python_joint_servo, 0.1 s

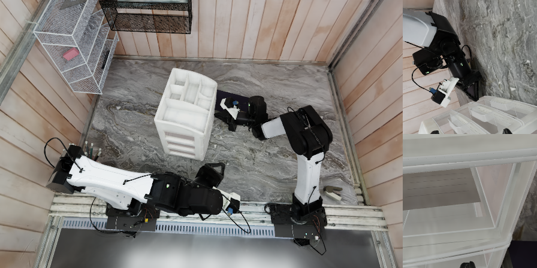R joints 24 121 54 43 -47 -19, 387 1 56, 28 92 -28, 96 -29 0, 0. L joints -98 67 53 -37 -49 48, 84 1 211, 68 -53 -51, -39 32 -86, 47. Camera -166 42 934, 47 2 -88, 4 -100 0
right.servo_j([0.422, 2.114, 0.937, 0.757, -0.812, -0.326])
right.gripper.move(0.000)
left.servo_j([-1.715, 1.172, 0.931, -0.643, -0.854, 0.842])
left.gripper.move(0.047)

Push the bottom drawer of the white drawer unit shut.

right.servo_j([0.339, 1.972, 0.804, 0.659, -0.915, -0.408])
right.gripper.move(0.041)
